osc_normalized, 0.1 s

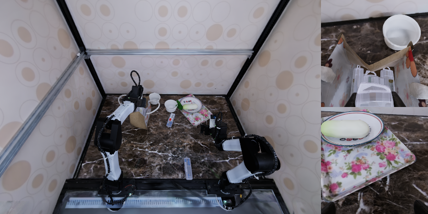R 386 -283 70, 87 5 -50, 6 -100 1, 95. L 522 203 162, 68 -8 -73, -11 -99 0, 37. Camera -132 73 892, 64 -1 -77, -1 -100 1

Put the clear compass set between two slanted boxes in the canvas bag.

[0.000, 0.000, 0.000, 0.000, 0.000, 0.000, -1.00, 0.000, -0.003, -0.033, -0.002, 0.001, -0.006, 0.49]
